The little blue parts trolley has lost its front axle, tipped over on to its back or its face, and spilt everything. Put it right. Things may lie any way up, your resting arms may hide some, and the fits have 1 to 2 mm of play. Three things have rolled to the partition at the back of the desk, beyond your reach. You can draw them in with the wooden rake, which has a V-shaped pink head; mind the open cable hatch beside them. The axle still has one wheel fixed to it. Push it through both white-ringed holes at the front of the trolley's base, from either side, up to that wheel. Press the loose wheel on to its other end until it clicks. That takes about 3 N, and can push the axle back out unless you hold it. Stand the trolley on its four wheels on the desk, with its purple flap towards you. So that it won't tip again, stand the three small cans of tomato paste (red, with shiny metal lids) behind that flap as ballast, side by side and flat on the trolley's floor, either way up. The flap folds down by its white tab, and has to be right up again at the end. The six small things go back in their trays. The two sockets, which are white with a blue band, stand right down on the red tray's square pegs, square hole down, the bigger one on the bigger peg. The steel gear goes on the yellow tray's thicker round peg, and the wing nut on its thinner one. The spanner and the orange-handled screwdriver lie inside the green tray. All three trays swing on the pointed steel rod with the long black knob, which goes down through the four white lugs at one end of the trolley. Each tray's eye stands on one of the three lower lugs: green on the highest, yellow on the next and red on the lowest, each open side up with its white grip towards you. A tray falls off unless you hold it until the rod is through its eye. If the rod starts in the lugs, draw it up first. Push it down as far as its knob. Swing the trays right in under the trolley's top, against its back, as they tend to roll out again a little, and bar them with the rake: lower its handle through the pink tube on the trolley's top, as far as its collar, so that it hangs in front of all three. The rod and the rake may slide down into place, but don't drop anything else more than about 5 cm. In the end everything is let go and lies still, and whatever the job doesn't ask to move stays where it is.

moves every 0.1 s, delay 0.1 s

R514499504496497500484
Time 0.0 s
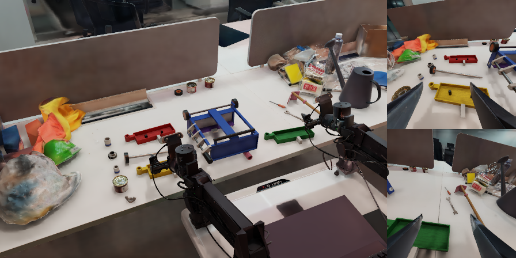C537 R621706553469525592593486535088 L471705487450523583586507550088

R528498507493494500484
R528496506492490500490
R522499505494486500482
R524502507496487500483
R528503509497488499491
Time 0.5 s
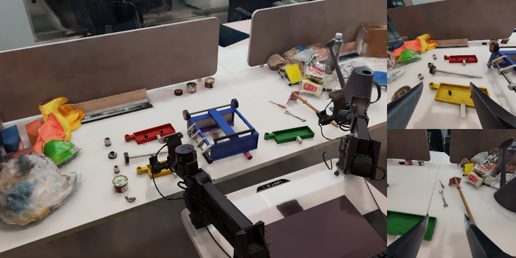C537 R637708557464538585591495541057 L471705487450523583586507550088

R516499506500491498500
R516502506500492497483
R522508507497492499483
R528511508495493500490
R517506504498493500500
